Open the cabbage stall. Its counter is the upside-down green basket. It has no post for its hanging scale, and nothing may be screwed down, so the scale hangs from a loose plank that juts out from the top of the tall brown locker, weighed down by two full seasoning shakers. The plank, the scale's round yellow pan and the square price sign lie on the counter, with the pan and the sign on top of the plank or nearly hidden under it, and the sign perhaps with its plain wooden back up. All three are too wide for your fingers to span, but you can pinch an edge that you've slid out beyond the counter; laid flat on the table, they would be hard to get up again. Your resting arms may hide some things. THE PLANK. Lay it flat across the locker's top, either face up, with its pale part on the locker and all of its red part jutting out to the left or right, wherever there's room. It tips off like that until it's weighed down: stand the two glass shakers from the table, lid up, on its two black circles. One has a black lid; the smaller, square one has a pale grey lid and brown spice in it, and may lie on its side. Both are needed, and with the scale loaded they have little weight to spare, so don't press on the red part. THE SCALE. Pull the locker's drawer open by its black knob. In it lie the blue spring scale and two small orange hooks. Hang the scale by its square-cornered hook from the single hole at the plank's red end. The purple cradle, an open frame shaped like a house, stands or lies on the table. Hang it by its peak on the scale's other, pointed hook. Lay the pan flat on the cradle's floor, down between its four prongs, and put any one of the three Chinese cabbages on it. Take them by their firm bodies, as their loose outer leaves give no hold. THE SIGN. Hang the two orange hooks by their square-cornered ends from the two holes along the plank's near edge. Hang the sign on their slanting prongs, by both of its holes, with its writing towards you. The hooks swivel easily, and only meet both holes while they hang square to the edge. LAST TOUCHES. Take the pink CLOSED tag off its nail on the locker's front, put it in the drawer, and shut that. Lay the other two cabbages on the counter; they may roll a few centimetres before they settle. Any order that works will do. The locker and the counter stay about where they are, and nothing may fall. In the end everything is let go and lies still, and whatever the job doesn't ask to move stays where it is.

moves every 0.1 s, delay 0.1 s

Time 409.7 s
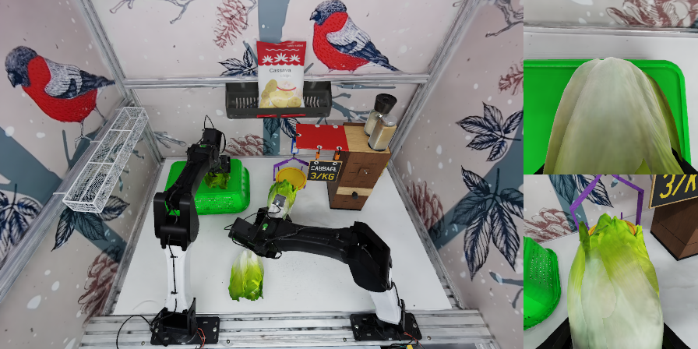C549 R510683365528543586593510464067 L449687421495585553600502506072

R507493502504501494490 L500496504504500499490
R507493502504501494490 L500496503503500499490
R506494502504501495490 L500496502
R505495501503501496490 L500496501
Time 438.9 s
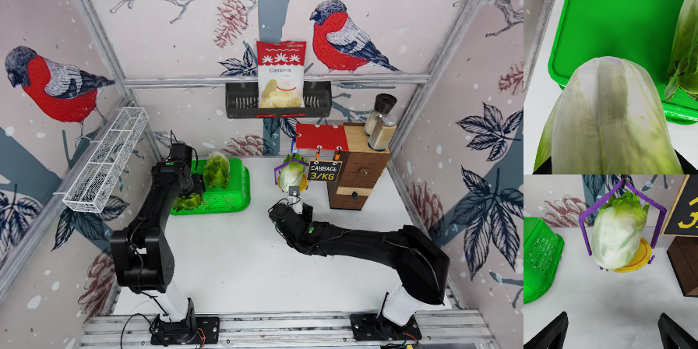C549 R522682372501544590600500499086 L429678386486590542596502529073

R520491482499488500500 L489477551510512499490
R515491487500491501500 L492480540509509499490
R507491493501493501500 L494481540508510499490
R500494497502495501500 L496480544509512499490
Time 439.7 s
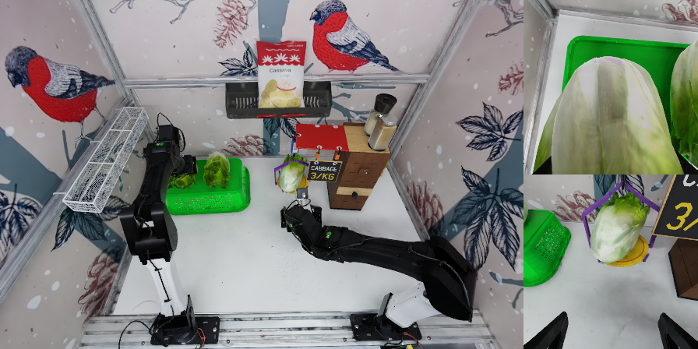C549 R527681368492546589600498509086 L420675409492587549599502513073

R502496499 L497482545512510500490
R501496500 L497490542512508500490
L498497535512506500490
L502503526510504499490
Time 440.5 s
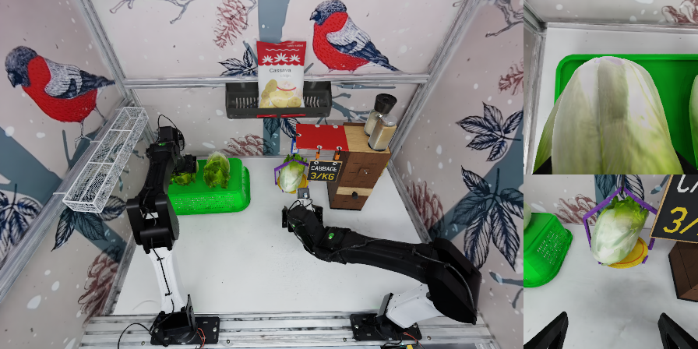C549 R528679368491544589600499510086 L417685416495587550600502507073

L503481517511502499490
L503485518511502499490
L503490517510502499490
L504492515509502499490
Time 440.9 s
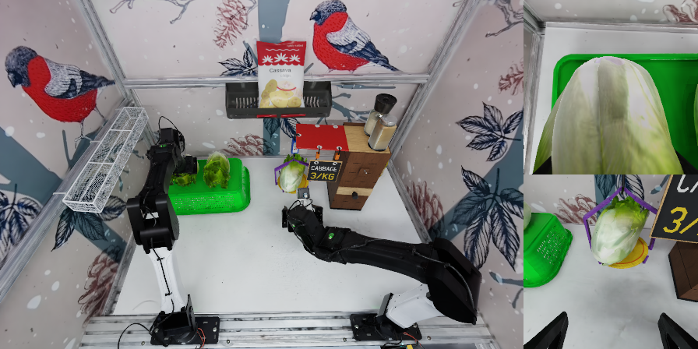C549 R528679368491544589600499510086 L417685417495586551600502507073

L504492514508502499490
L504491513508502499490
L504492512508502499490
L504495510506502499490
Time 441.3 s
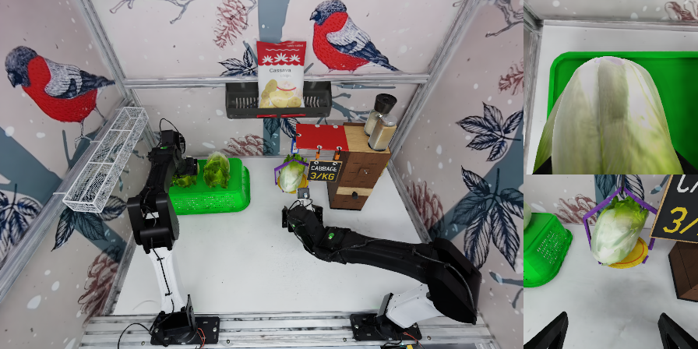C549 R528679368491544589600499510086 L417687418494585552600502507073

L505496508505502498490
L505496507504501498490
L505496506504501498490
L505496506504501498490
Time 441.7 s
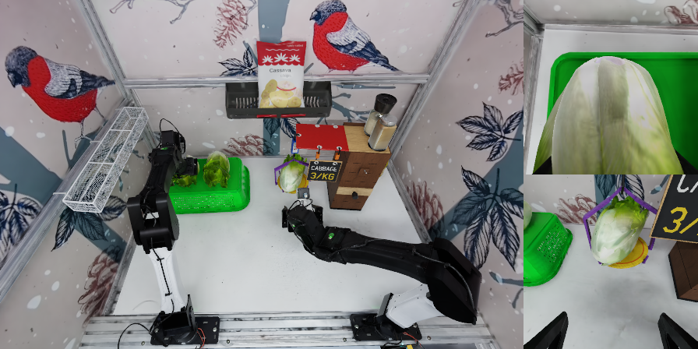C549 R528679368491544589600499510086 L417687419494585553600502507073

L505496506504501498490
L505496505503501498490
L505496505503501498490
L505496504503502498490
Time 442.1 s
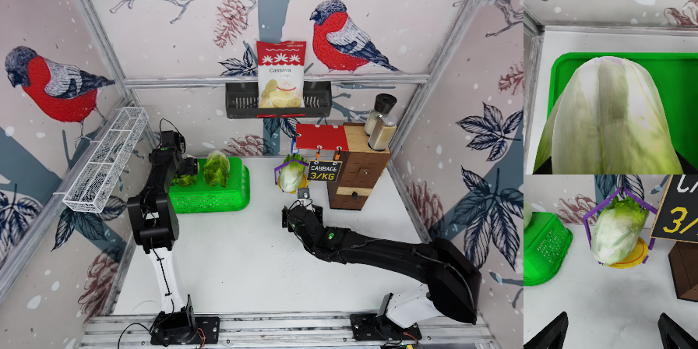C549 R528679368491544589600499510086 L417687419494584554600502507073

L505496504502502498490
L505496503
L504496502
L504496502
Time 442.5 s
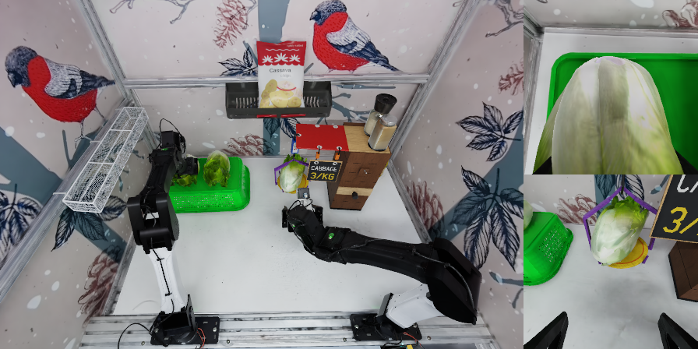C549 R528679368491544589600499510086 L417687420495584555600502506073

L503496502
L502496502
L501497501
L500496501
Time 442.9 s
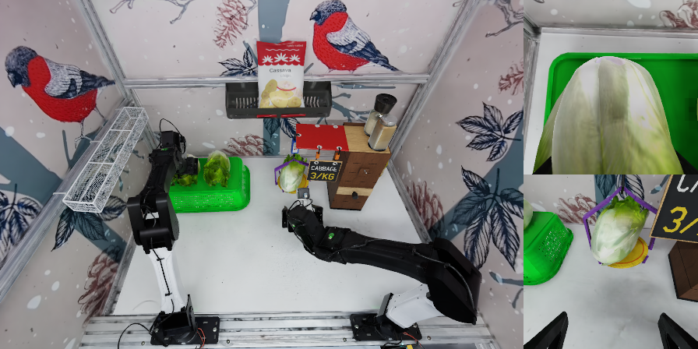C549 R528680368492545589600499510086 L418687420497584555600500506073

L500496501
L500497501
L498497502
L497497502
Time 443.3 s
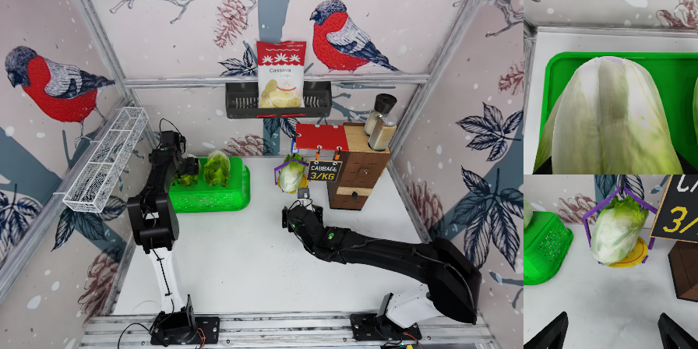C549 R528680368492545589600499510086 L419687419498584555600499505073

L497497502
L497498502
L497499502
L497499502
L498499502501499501520
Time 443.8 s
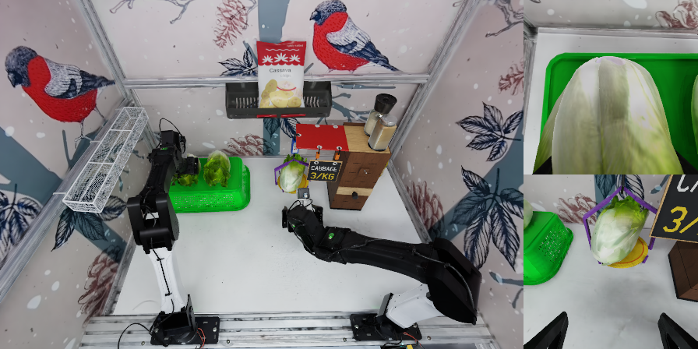C549 R528680368492545589600499510086 L419686420498584555600499505073

L498499502501499501520
L498500501501499501517
hold
hold
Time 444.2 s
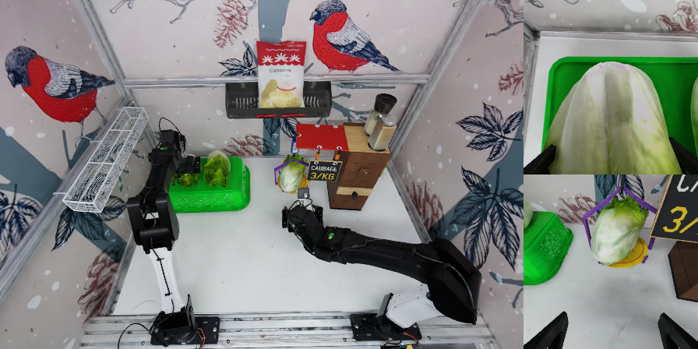C549 R528680368492545589600499510086 L418686421497583556600500505091

L500503498
L500503498
L501503497
L501503496
L501503494498500499500
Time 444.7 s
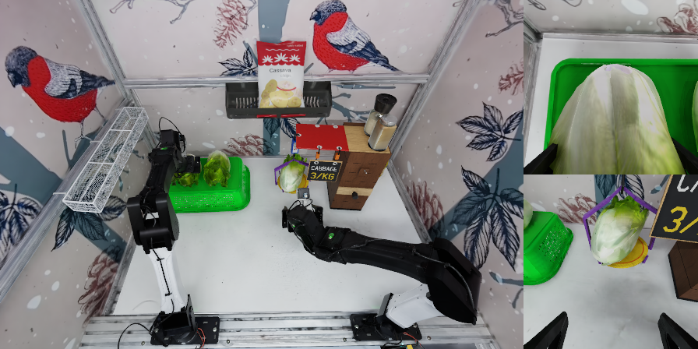C549 R528680368492545589600499510086 L418686421497583556600500506091

L501494487497500499500
L502485481497500499500
L504472474
L504460469
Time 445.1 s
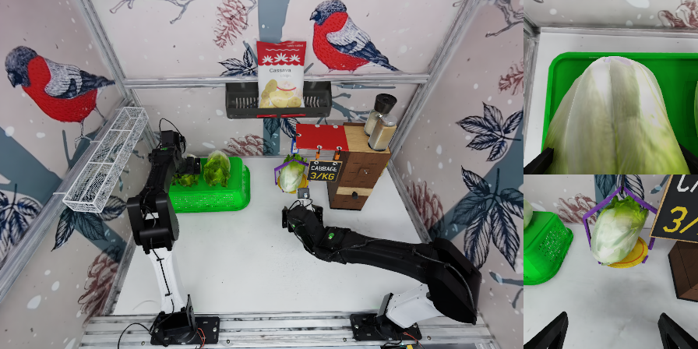C549 R528680368492545589600499510086 L418685418497584554600500506091

L504456464
L503459461501501500500
L503471457
L502483457
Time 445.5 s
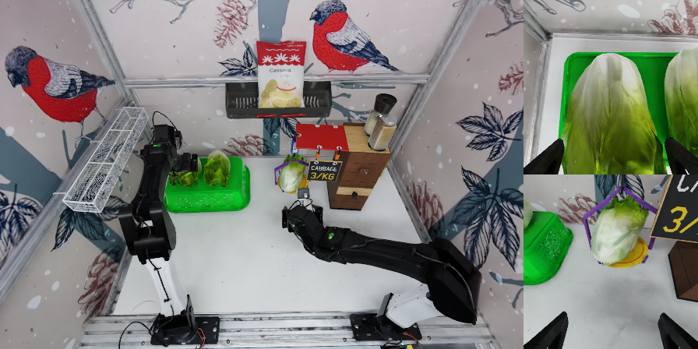C549 R528680368492545589600499510086 L420671408496582557600500506091

L502490462
L501496475
L501497479
L500497480
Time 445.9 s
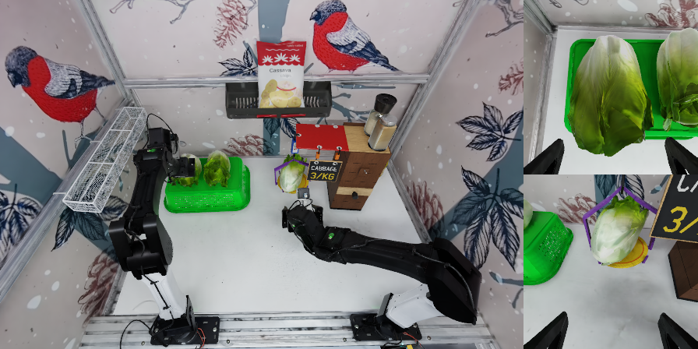C549 R528680368492545589600499510086 L420668401496582557600501506091

L500496479
L500493480
L500493482
L500495483
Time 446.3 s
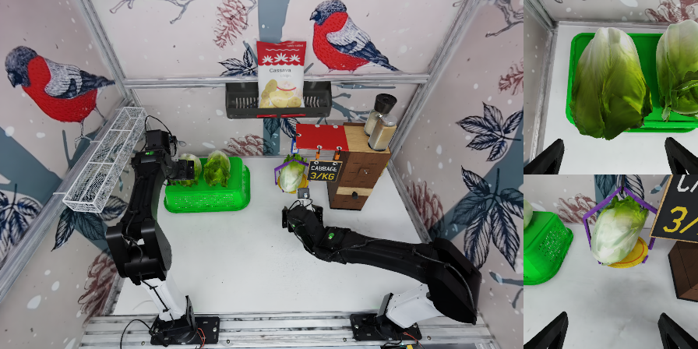C549 R528680368492545589600499510086 L420667396496582557600501506091

L501497484
L501498484
L501498485
L501498487
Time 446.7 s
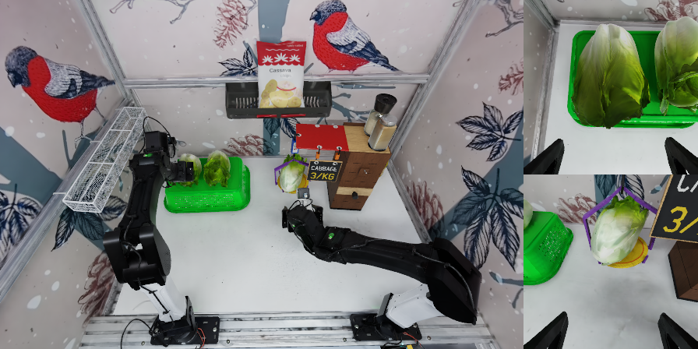C549 R528680368492545589600499510086 L421666393496583556600501506091

L500498490
L500499492
L500500492
L500501492
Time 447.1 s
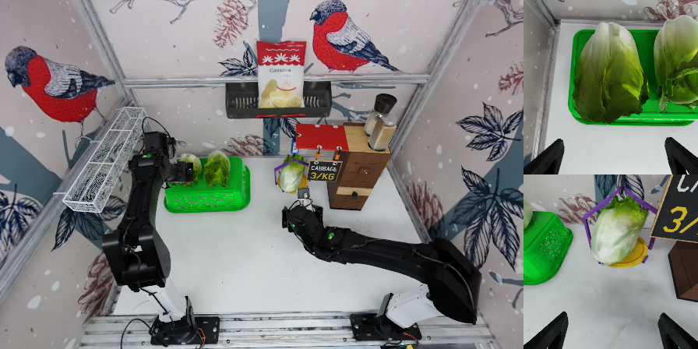C549 R528680368492545589600499510086 L420666393496583556600501506091

L501500493
L502499496
L502499499
hold
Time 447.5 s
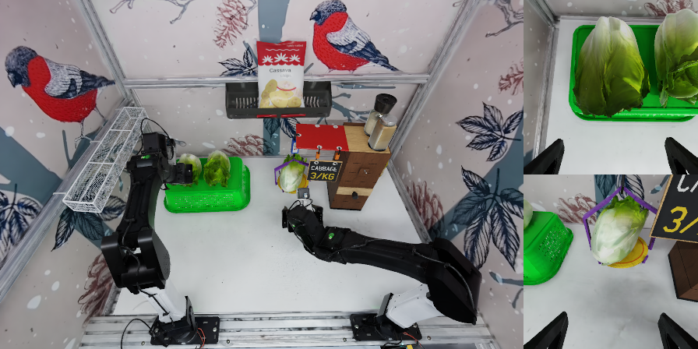C549 R528680368492545589600499510086 L420666391497583555600501505091

hold
hold
hold
hold
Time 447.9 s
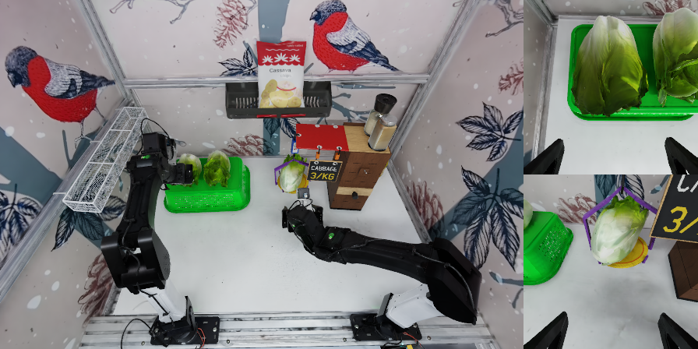C549 R528680368492545589600499510086 L421666391497583555600500505091

hold
hold
hold
hold
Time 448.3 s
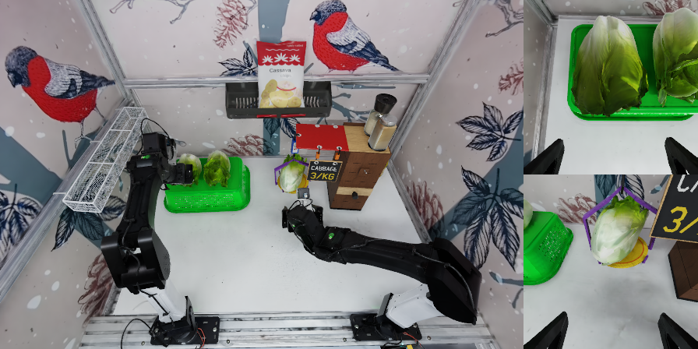C549 R528680368492545589600499510086 L421666391497583555600500505091

hold
hold
hold
hold
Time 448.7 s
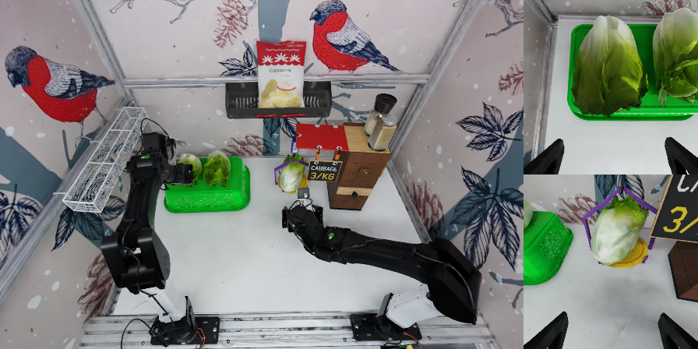C549 R528680368492545589600499510086 L421666391497583555600500505091

hold
hold
hold
hold
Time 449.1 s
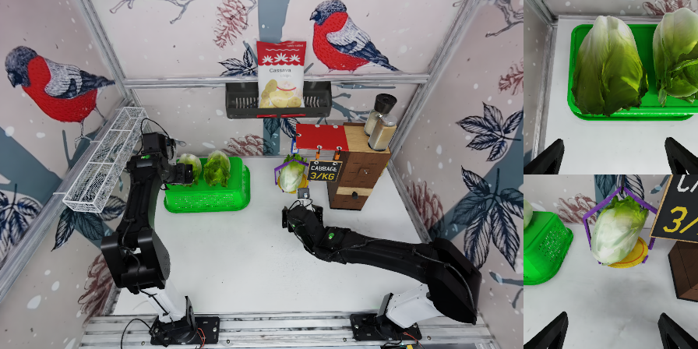C549 R528680368492545589600499510086 L421666391497583555600500505091

done
